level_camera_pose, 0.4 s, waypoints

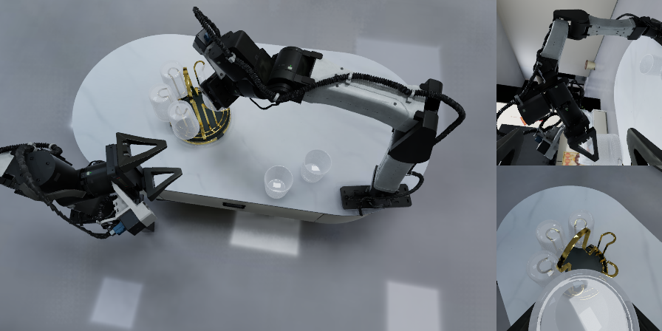R -87 561 419, -58 63 52, 66 -1 75, 70. L -153 487 190, 96 0 29, 4 99 -16, 93. Camera 854, -1 94 35, 100 2 0
R478640355442563552566499575070 L462622297596500529504599484093

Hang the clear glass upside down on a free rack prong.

R473647358441563550565501576064 L464623296592512538500595468094
